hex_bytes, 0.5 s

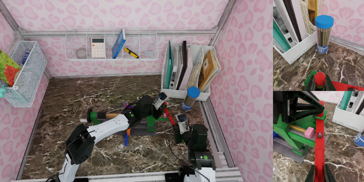R 205 802 335, -32 53 79, 93 1 38, 16. L 156 776 448, 78 38 49, 53 0 -85, 15. Camera 979, 0 82 57, 100 0 0

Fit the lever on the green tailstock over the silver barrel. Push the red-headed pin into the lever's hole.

7E780C80B7FB7E8808D8B7F782C8017E080380B9CA
